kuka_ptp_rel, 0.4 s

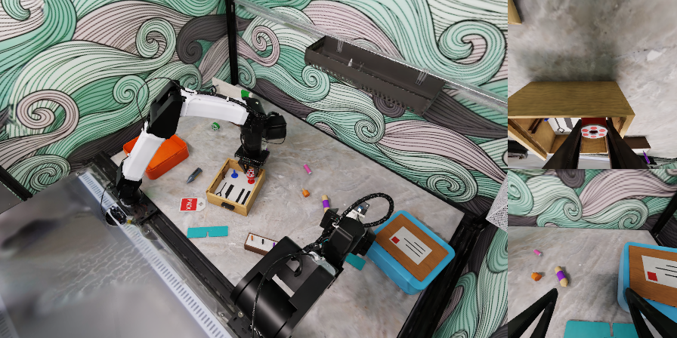R joints -1 84 22 38 -9 -1, 381 -288 114, 91 13 -39, 13 -99 -4, 95. L joints -31 127 105 -72 7 -52, 338 69 66, -12 -6 -99, 35 -94 1, 34. Camera -96 -360 821, 46 44 -77, 69 -72 0

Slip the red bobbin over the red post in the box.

L: PTP_REL {A1 -0.04, A2 1.79, A3 0.36, A4 0.45, A5 -0.02, A6 -0.02}
L: GRIP(27.9)
